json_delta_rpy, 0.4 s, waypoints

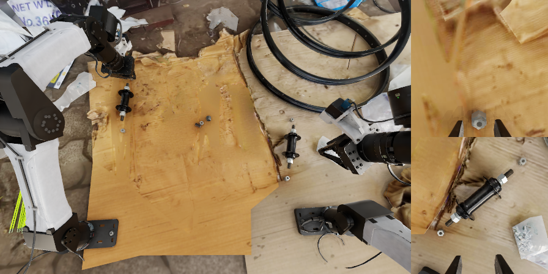R 180 -313 139, 27 18 -94, 52 -85 -1, 32. L 534 273 22, 24 -4 -97, -16 -99 0, 30. Camera 76 7 547, 35 -2 -94, -5 -100 1

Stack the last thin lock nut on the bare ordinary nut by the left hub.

{"right": {"position": {"x": -0.1, "y": 0.0, "z": 0.0}, "rotation": {"roll": -0.1, "pitch": 0.5, "yaw": 0.0}, "grip": 0.35}, "left": {"position": {"x": 0.2, "y": -0.6, "z": 4.8}, "rotation": {"roll": 0.3, "pitch": -0.3, "yaw": 0.2}, "grip": 0.32}}
